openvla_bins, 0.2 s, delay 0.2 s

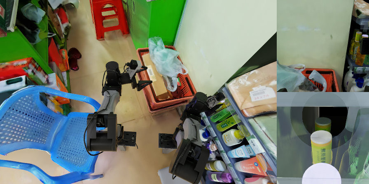R 432 57 808, 94 -17 31, 30 84 -45, 27. L 46 -87 768, 97 -18 16, 23 84 -48, 87. Camera 881, 1 -47 -88

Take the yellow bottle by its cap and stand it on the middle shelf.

128 129 130 129 129 128 0 128 128 128 128 128 128 244
